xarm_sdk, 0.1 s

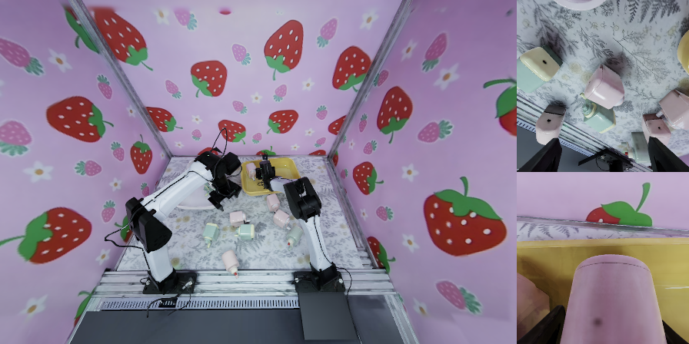R 592 -102 44, 85 7 -52, 8 -100 0, 68. L 279 72 192, -8 -10 -99, 73 -69 1, 80. Camera -53 -57 801, 64 0 -77, -1 -100 0
right.set_servo_cartesian([591.9, -102.3, 43.7, 179.9, -58.6, 4.6])
right.set_gripper_position(643)
left.set_servo_cartesian([279.2, 71.7, 192.3, 179.1, 7.4, 46.4])
left.set_gripper_position(757)

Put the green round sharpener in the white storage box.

right.set_servo_cartesian([533.6, -114.3, 74.4, 177.5, -52.0, 6.5])
left.set_servo_cartesian([257.4, 3.9, 174.7, 179.6, -8.1, 22.5])
left.set_gripper_position(764)
